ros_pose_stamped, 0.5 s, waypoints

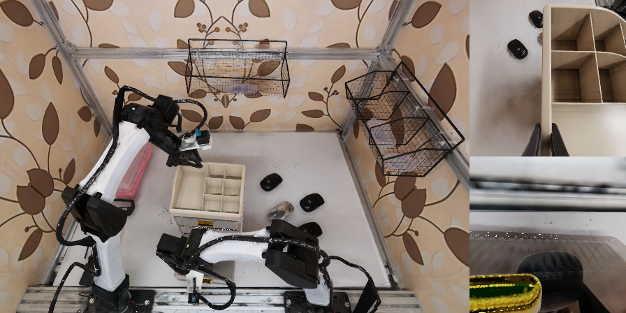R 110 78 41, 17 14 -97, -5 99 14, 59. L 334 64 278, -5 -63 -77, -100 8 0, 9. Camera -129 -58 883, 63 1 -78, 1 -100 -1
right_pose: {position: {x: 0.1105, y: 0.0782, z: 0.0405}, orientation: {x: -0.019, y: 0.993, z: 0.070, w: 0.089}}
right_gripper: {position: 0.0593}
left_pose: {position: {x: 0.3339, y: 0.0638, z: 0.2783}, orientation: {x: 0.640, y: -0.691, z: 0.229, w: 0.246}}
left_gripper: {position: 0.0091}

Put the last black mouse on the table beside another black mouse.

right_pose: {position: {x: 0.0955, y: 0.0731, z: 0.0705}, orientation: {x: -0.035, y: 0.989, z: 0.105, w: 0.093}}
right_gripper: {position: 0.0535}
left_pose: {position: {x: 0.3336, y: 0.0635, z: 0.2784}, orientation: {x: 0.638, y: -0.692, z: 0.229, w: 0.247}}
left_gripper: {position: 0.0028}
